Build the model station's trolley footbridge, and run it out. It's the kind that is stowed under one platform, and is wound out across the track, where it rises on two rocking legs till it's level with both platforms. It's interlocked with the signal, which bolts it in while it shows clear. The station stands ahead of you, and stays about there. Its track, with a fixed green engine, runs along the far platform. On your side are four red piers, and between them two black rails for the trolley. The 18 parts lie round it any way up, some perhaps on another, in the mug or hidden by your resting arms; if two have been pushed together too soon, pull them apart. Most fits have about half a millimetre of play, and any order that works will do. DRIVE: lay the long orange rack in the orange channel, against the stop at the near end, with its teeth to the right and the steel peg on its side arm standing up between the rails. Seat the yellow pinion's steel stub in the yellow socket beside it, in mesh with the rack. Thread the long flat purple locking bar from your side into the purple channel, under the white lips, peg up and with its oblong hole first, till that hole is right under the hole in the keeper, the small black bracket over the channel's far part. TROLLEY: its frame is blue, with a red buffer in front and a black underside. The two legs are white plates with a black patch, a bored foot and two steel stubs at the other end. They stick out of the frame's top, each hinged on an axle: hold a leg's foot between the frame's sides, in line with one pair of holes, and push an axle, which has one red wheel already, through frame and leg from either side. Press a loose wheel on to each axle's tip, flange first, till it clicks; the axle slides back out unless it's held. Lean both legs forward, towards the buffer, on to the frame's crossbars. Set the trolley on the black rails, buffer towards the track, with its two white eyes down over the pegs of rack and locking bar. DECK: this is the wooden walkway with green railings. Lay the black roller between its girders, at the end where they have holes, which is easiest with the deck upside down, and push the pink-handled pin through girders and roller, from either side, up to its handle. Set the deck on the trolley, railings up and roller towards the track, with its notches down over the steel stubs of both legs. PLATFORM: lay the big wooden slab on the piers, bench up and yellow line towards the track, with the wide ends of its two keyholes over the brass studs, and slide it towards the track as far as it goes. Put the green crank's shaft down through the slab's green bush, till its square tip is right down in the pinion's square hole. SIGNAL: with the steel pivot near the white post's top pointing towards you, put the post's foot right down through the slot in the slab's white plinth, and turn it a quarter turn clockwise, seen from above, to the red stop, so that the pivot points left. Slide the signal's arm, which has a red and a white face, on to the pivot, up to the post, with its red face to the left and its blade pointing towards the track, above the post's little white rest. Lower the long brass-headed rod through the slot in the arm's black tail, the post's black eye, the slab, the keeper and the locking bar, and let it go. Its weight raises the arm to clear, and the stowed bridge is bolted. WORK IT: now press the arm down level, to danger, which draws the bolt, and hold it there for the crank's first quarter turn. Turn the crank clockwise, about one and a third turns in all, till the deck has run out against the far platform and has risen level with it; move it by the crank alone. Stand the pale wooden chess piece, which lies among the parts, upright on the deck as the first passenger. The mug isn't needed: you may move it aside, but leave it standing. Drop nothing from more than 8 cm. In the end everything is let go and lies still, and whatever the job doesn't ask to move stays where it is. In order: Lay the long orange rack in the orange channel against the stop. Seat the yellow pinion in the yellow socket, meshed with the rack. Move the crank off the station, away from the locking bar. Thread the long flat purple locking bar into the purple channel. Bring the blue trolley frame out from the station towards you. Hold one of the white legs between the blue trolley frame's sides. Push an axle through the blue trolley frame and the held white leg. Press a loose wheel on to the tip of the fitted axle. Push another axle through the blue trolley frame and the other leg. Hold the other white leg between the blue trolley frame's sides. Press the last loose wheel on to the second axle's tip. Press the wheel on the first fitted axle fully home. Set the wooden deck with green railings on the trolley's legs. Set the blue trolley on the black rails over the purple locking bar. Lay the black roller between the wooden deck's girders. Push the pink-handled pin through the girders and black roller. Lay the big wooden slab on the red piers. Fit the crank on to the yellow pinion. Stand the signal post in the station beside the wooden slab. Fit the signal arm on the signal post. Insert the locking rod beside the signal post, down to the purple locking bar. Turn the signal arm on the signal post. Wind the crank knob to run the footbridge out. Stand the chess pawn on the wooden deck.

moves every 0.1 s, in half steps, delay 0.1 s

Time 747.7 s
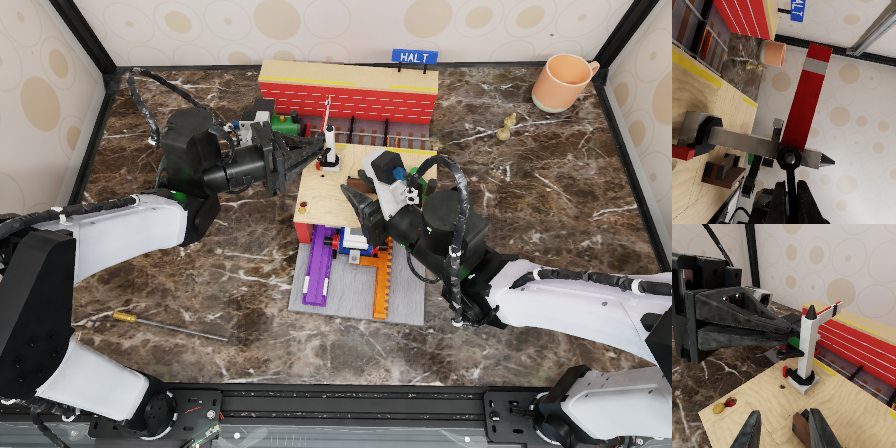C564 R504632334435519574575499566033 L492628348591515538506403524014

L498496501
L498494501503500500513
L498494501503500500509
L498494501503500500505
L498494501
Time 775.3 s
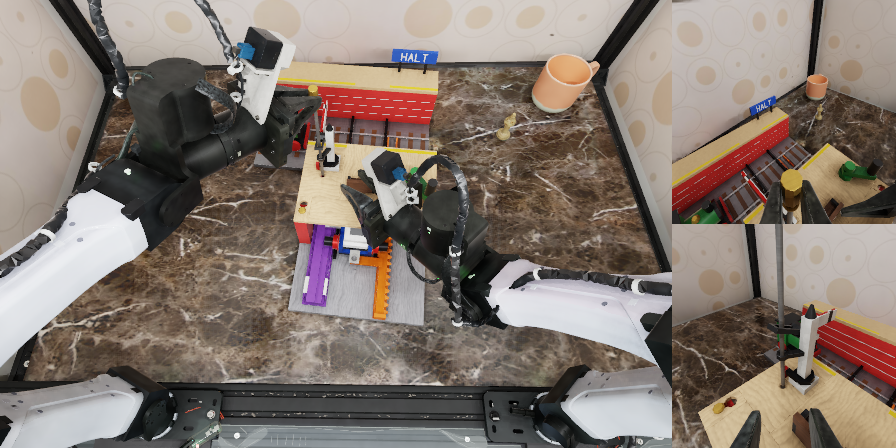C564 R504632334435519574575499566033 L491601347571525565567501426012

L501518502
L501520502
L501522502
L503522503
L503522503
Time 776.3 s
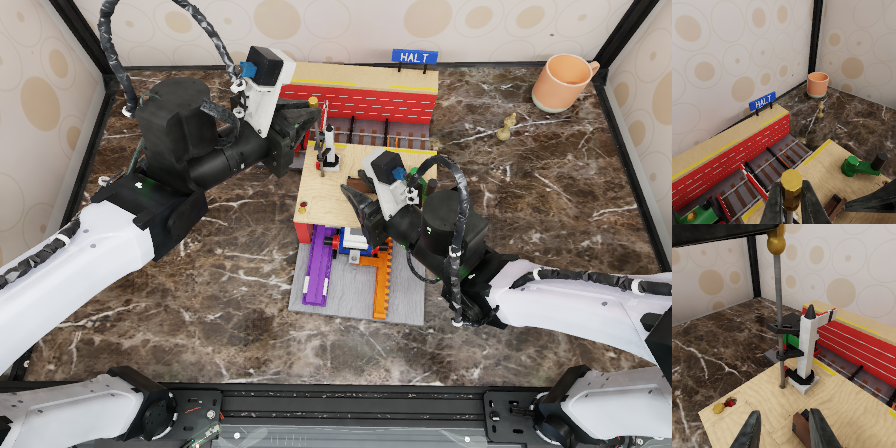C564 R504632334435519574575499566033 L491605347572523566567501426012

L504532505
L505534506
L505536506
L505536506
L505538506
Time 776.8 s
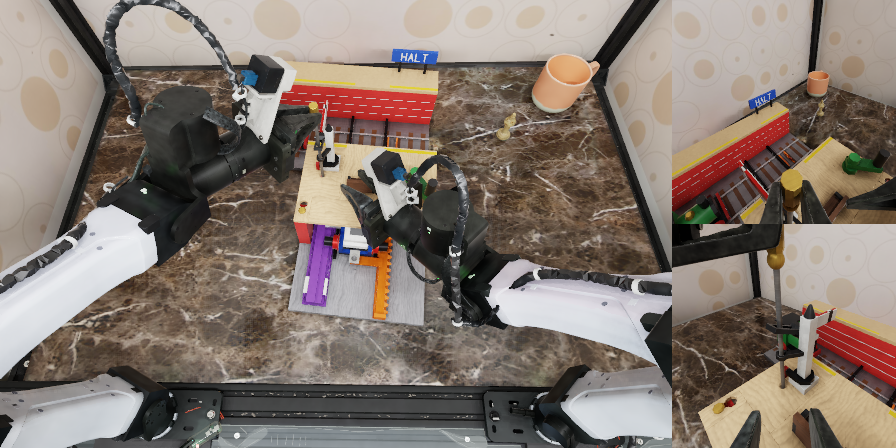C564 R504632334435519574575499566033 L491608347572523566567502426012

L505538506
L505536506
L505530506
L504524505
L504522505
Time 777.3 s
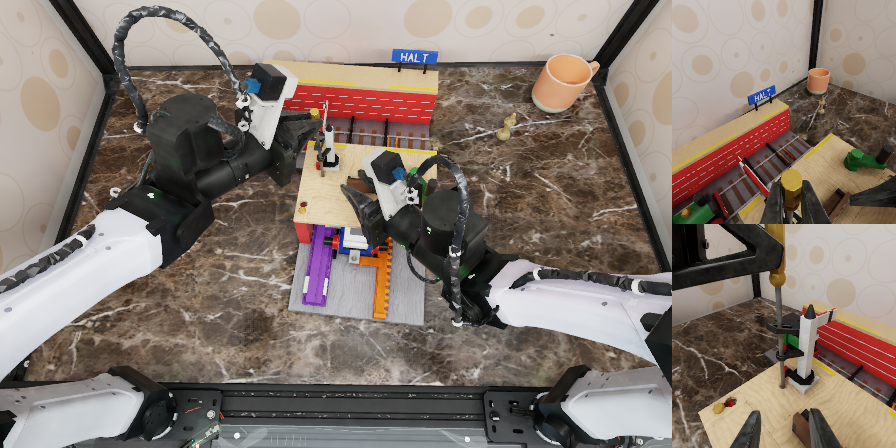C564 R504632334435519574575499566033 L491610347572523566568502426012

L504522505
L504522505
L504522505
L504522505
L504518505
L501512502
hold
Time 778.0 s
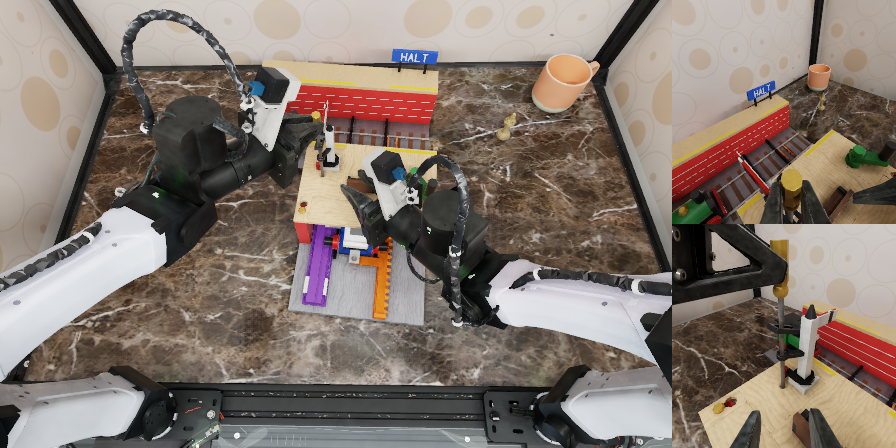C564 R504632334435519574575499566033 L491613347571525566568501426012

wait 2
L502506499
L502512499
L502510499
L503512500
L501514502
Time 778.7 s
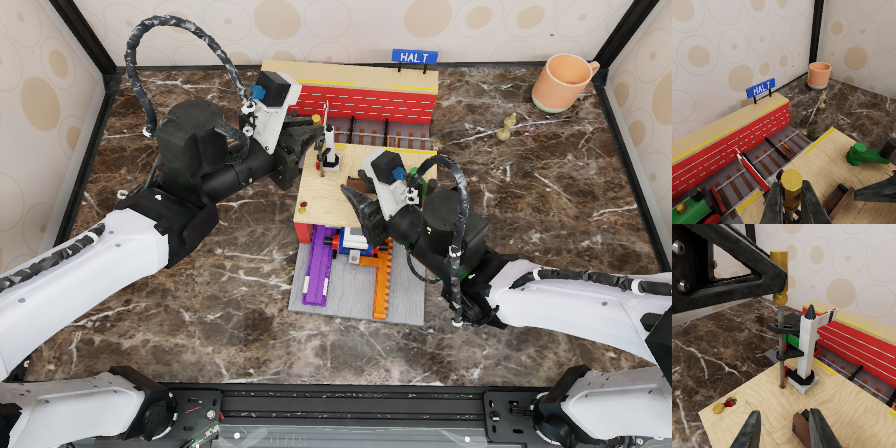C564 R504632334435519574575499566033 L491615347571525566568501426012

L503512500
L503514500
L503514500
L502512499
L503514500
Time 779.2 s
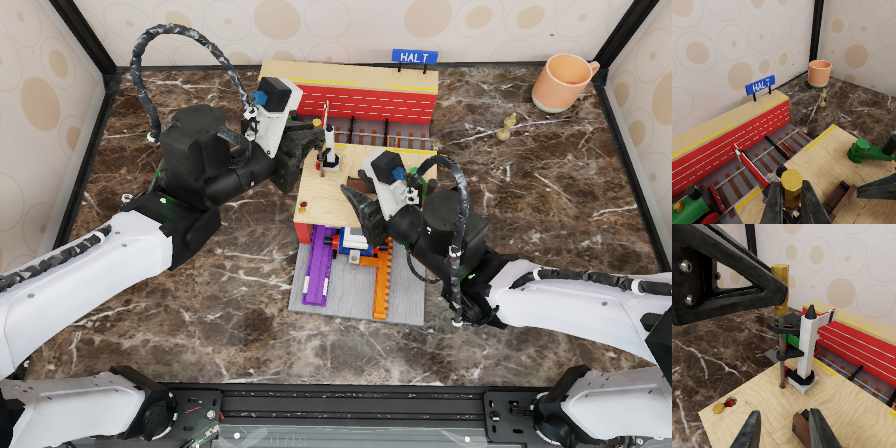C564 R504632334435519574575499566033 L491618347571525566568501426012

L503512500
L503510500
L503514500
L503512500
L503510500
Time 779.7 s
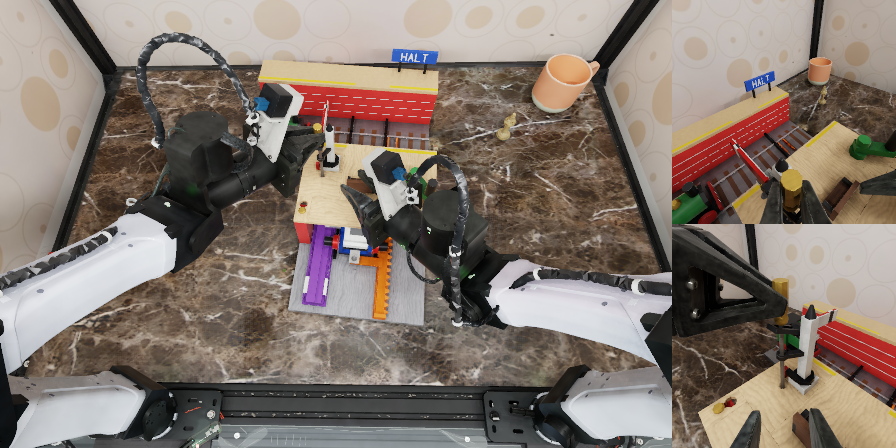C564 R504632334435519574575499566033 L491620347571525566568501426012

L503512500
L503514500
L502514499
L503516500
L503514500
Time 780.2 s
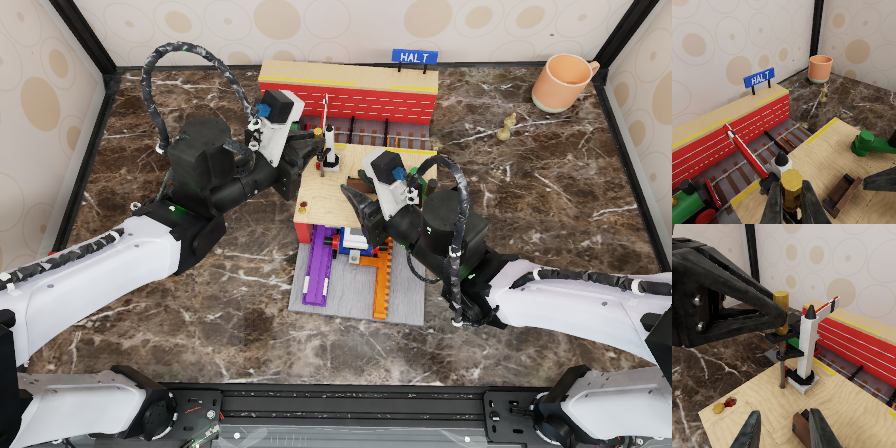C564 R504632334435519574575499566033 L491622347571525566568501426012

L503512500
L503510500
L502504499
hold
hold
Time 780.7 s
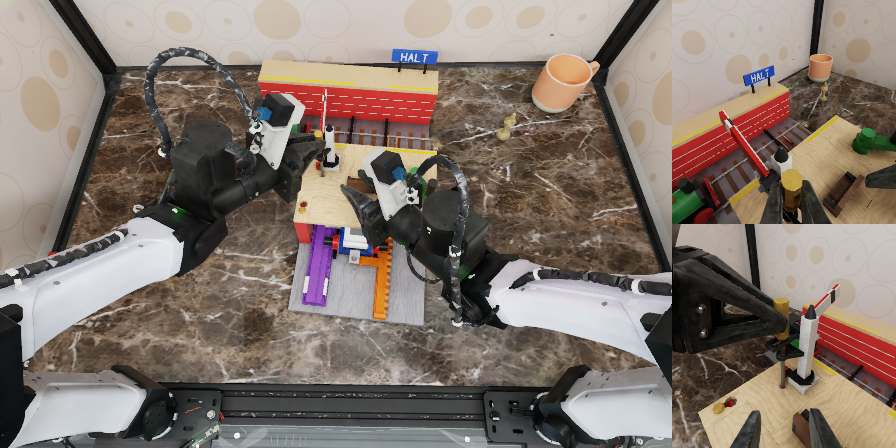C564 R504632334435519574575499566033 L491623347571525566568501426012

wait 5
L503502500500500500514
L503502500500500500508
L502502499500500500506
L500504500
L497506500
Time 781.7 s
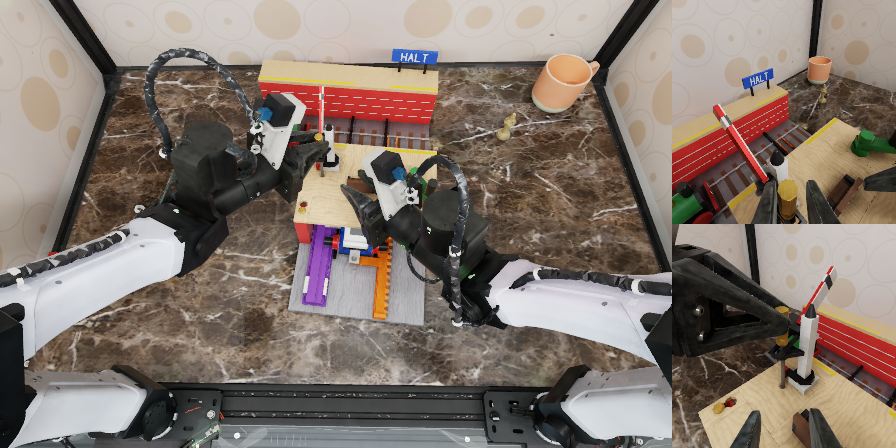C564 R504632334435519574575499566033 L492623347572523566567501426020

L497508500
L497508500
L497508500496500501505
L497508500496500501505
L497508500
L497508500
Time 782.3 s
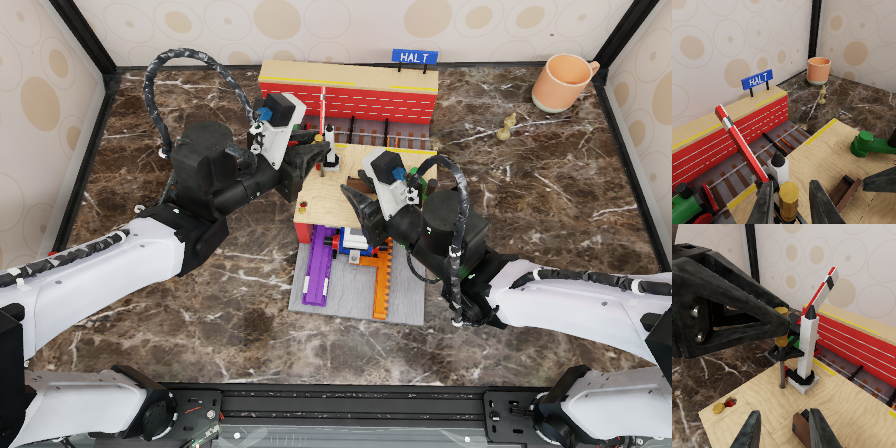C564 R504632334435519574575499566033 L492623347572523565567501426024

L496508501
L496508501
L496508501
L496508501
R508488506496502495500 L490506498
R516476512492504491500 L485506492
R537460521483510483500 L476498481
R555442527475514477500 L468488472
R577462518464516470500 L465456472500498500496
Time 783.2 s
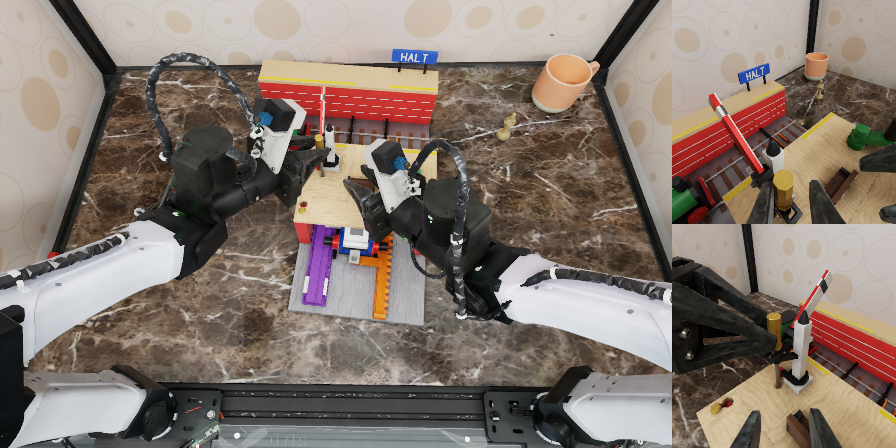C564 R507625337439525575577499564033 L490624345573525564566500425024

R589496505456516464505 L468434478
R598534481447514461506 L486432496500506506492
R599546467445514461500 L500432516498512510494
R576538463455508470500 L506448522496512511500
R571534454459508474500 L514476528493518517495
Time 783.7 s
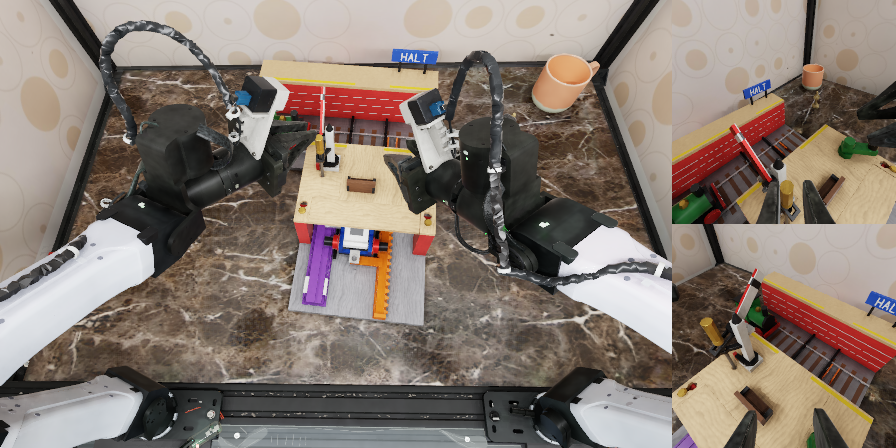C564 R523621338454551573584499554038 L489609345575523563564502423015

R575536446462508477500 L522502534489526520495
R570534450465506480500 L521506537489526520500
R563526453471506485500 L523500541490534519500
R550524460477504488500 L523496538492538518500
R535518467482502492500 L516496528493532514500
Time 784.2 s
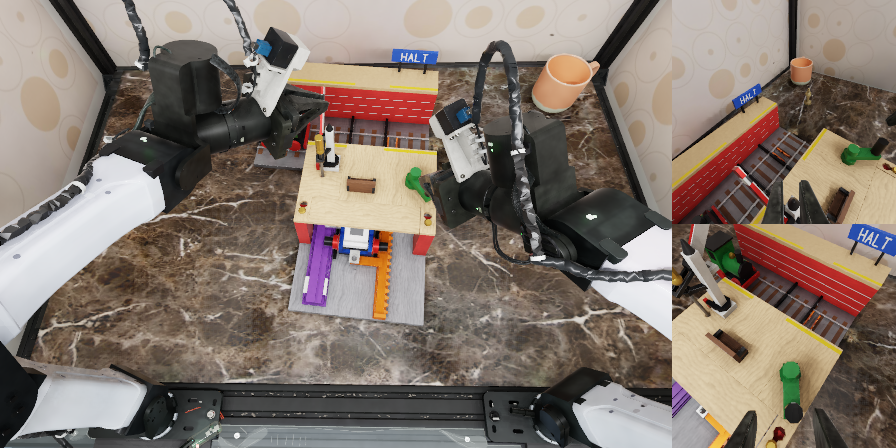C564 R535627331465568564587500548038 L494607356581533548550503414011

R520510477490500495500 L510502521491532511494
R510504484495498497500 L506506513491534508494
R506500489 L507498520492532507500
R505498490 L503502513494526505505
R503498492 L500506503493524504500
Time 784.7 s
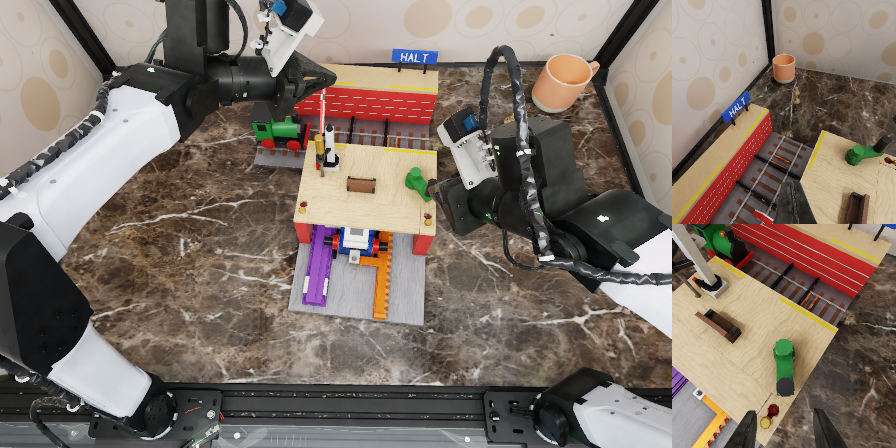C564 R537628329467572561588500548038 L497607363586538533535502406000

R505496493 L497506500493522501500
R505496493 L497504505494520500500
R505496493 L495504507494520500500
R505496493 L495504504494516500500
R505496493 L496506501496514498500
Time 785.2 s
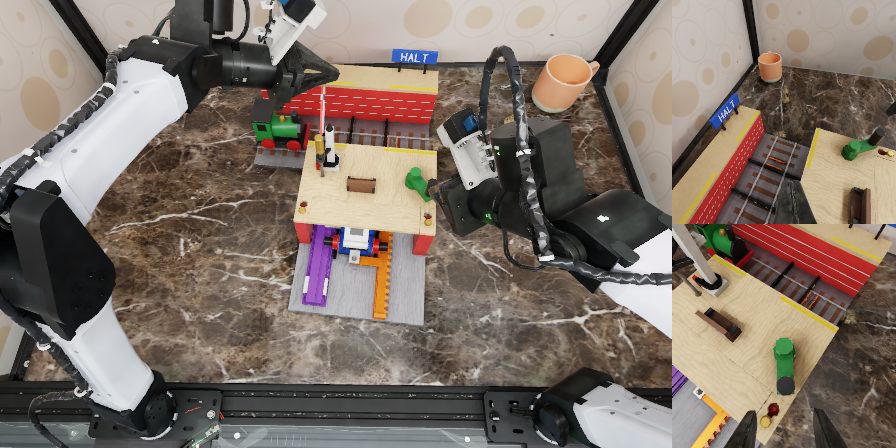C564 R538629329467572561588500548038 L498607366589539523524500403000

R503496495 L495508497496512498500
R502498496 L495506497497508500500
L495502497
L492498497
L493496498
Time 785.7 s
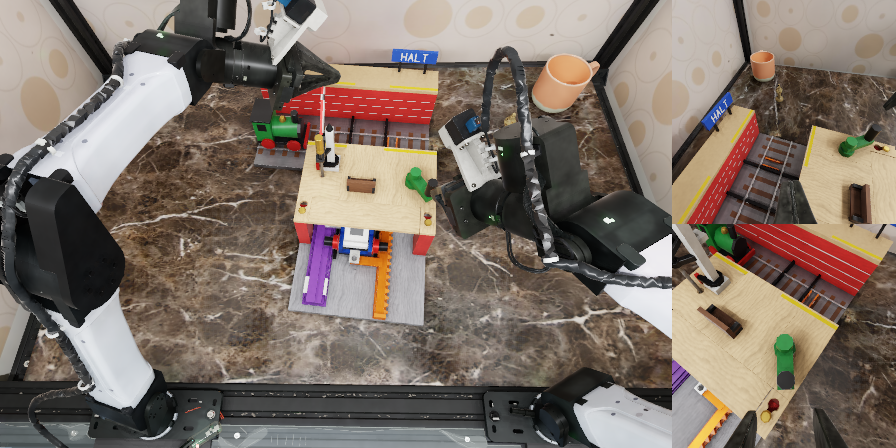C564 R538628328466572561587500549038 L498609366590539519521499402000

L493496498
L493494498
L493494498
L493494498
L493494498
L493494498
L494496500
L494498500
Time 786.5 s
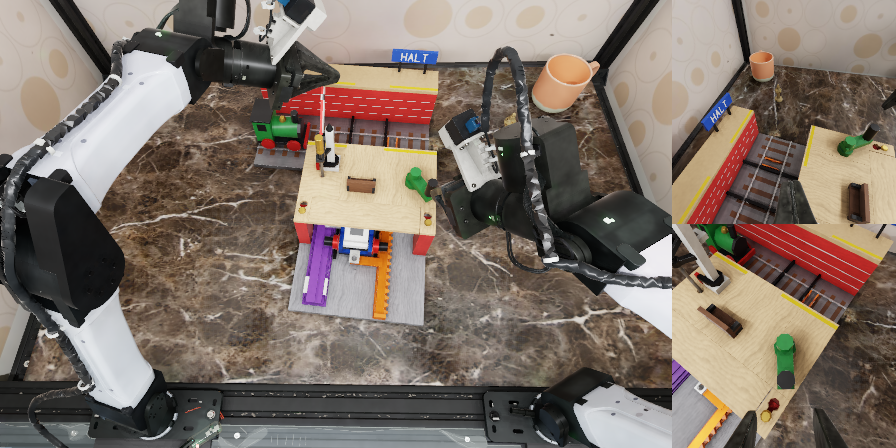C564 R538628328466572561587500549038 L498609365590539518520499402000

L494498500
L494498500
L494498500
L496498501
hold
hold
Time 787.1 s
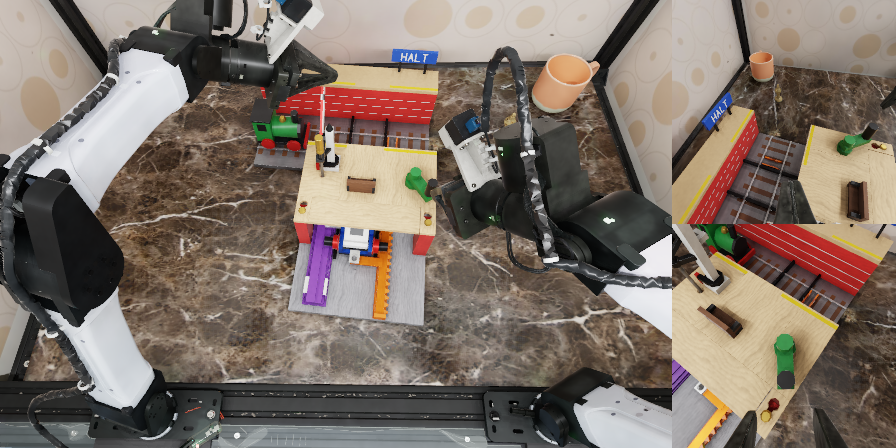C564 R538628328466572561587500549038 L497608365591538518520499402000

hold
hold
hold
hold
hold
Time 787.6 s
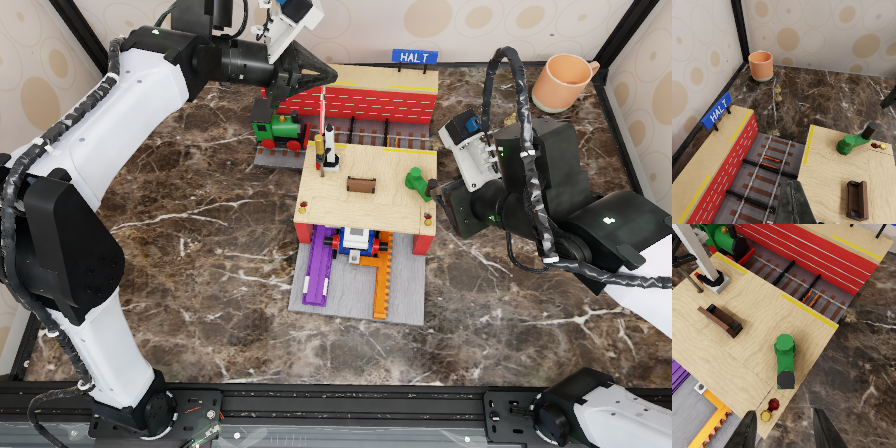C564 R538628328466572561587500549038 L497609365591539518520498402000

hold
R498502504 L500504500
R497508508 L500510500
R493518514 L500522500
R490526522 L500534500
R487538527 L500546500
R487546527 L498548501
R485546526 L500544503
R484544527 L500544503
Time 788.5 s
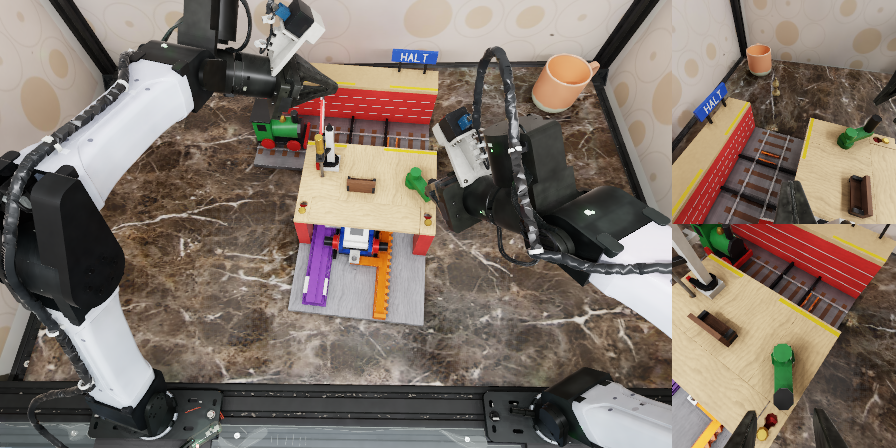C564 R536632332467572561588500548038 L497616365590539517520497402000

R486536523 L500544503
R489530518 L500544503
R492524509 L498536504
R495522507 L498532504
R497522503 L498528504
